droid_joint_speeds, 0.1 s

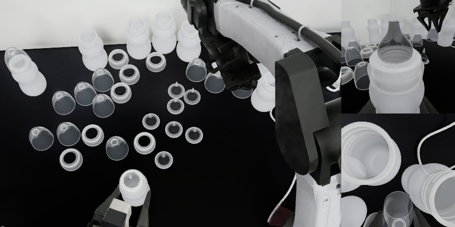R joints 24 118 90 -69 24 97, 359 -145 65, 6 -41 -91, -95 -30 7, 35. L joints -106 106 13 -7 -86 -99, 126 62 43, 96 -27 -7, -27 -96 -2, 48. Camera -23 -10 745, 40 1 -92, 4 -100 0

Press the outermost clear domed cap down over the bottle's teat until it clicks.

[0.12, -0.15, 0.66, -0.76, 0.03, -0.05, 0.76, 0.00, 0.00, 0.00, 0.00, 0.00, 0.00, 0.61]
